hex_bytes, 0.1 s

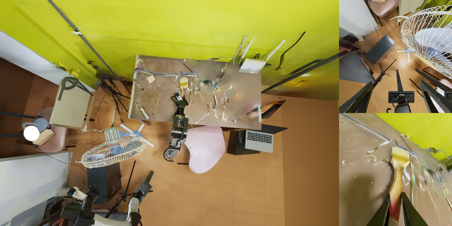R 111 1221 360, 18 49 85, 88 -47 9, 24. L -485 946 -316, -36 90 26, 58 0 81, 93. Camera 1254, 0 98 17, 100 0 0

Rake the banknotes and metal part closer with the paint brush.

8008008007FE7F5800C7E800800800800800800000
